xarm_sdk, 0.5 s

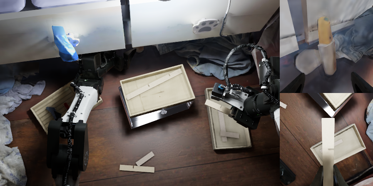R 303 -275 205, 13 21 -97, 83 -56 -1, 17. L 632 11 87, 65 -70 -30, -68 -71 18, 77. Camera 143 26 967, 32 -5 -95, -14 -99 0
right.set_servo_cartesian([302.6, -275.1, 204.9, -179.2, -14.4, 55.6])
right.set_gripper_position(157)
left.set_servo_cartesian([631.7, 10.7, 87.3, 148.7, -69.5, -14.1])
left.set_gripper_position(700)

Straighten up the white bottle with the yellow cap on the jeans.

right.set_servo_cartesian([302.4, -275.1, 205.2, -179.2, -14.5, 55.5])
right.set_gripper_position(99)
left.set_servo_cartesian([637.3, -2.7, 74.4, 148.8, -67.9, -12.4])
left.set_gripper_position(707)
